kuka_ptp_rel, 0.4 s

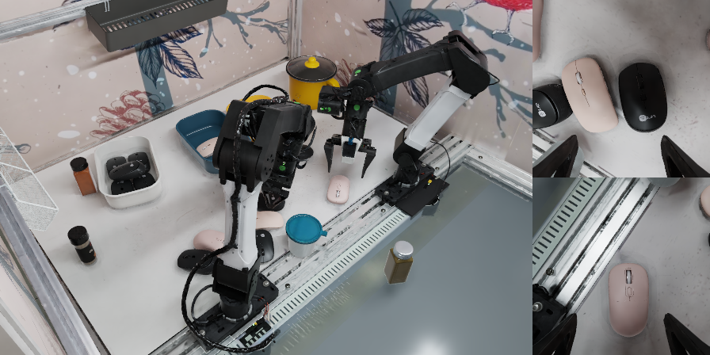R joints 32 68 39 -62 -28 -92, 95 -153 78, -26 40 -88, 83 55 0, 86. L joints -65 102 74 -66 -12 -101, 160 50 77, 14 17 -98, 60 -80 -5, 80. Camera -421 578 859, 55 -48 -68, -66 -75 -1

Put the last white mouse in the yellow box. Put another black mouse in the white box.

R: GRIP(86.1)
L: PTP_REL {A1 4.95, A2 -14.89, A3 -13.79, A4 2.41, A5 7.95, A6 39.68}
L: GRIP(80.2)
